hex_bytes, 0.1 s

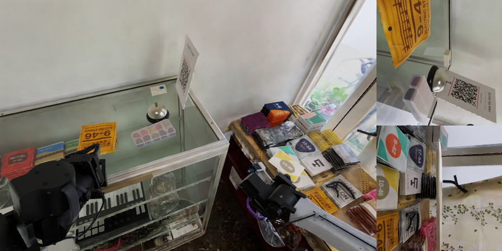R 360 631 337, 68 26 68, 26 -96 11, 3. L -219 386 266, -1 32 95, -6 -95 32, 44. Camera 862, 0 73 69, 100 0 0

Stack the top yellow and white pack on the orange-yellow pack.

84188A78E8058A180AFFF7C38037F07E37A381488E
